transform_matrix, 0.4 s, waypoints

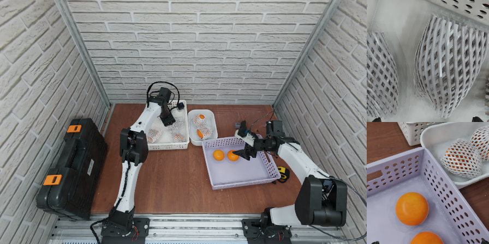R 327 -207 156, 37 69 -63, 92 -38 13, 80. L 544 149 97, 38 -14 -92, -84 -47 -28, 75. Camera -130 58 897, 63 0 -78, 1 -100 0
right matrix: 0.151 0.916 0.372 0.327 0.621 -0.380 0.686 -0.207 0.769 0.128 -0.626 0.156; gripper: 0.080
left matrix: 0.389 -0.841 0.376 0.544 -0.875 -0.465 -0.135 0.149 0.289 -0.277 -0.916 0.097; gripper: 0.075

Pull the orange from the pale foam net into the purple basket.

right matrix: 0.105 0.817 0.567 0.317 0.558 -0.520 0.646 -0.147 0.823 0.249 -0.510 0.176
left matrix: 0.589 -0.716 0.374 0.519 -0.771 -0.636 -0.002 0.169 0.240 -0.288 -0.927 0.127; gripper: 0.081
